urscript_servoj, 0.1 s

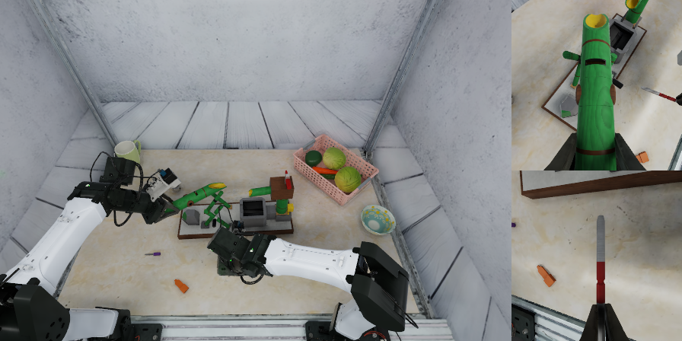R joints 65 88 60 -36 5 62, 171 15 105, 27 35 -90, 8 -94 -34, 7. L joints -6 77 69 -53 33 38, 303 179 214, 33 -59 -74, -81 -57 9, 34. Camera -127 -64 881, 65 0 -76, -1 -100 0
servoj([1.1337, 1.5383, 1.0399, -0.6200, 0.0929, 1.0741]) # right
rq_move(236) # right
servoj([-0.1052, 1.3510, 1.1979, -0.9291, 0.5742, 0.6672]) # left
rq_move(162) # left

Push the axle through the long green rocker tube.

servoj([1.0242, 1.4266, 1.0663, -0.5864, -0.1224, 1.0492]) # right
rq_move(255) # right
servoj([-0.1853, 1.4742, 1.3435, -1.0027, 0.6871, 0.7558]) # left
rq_move(255) # left
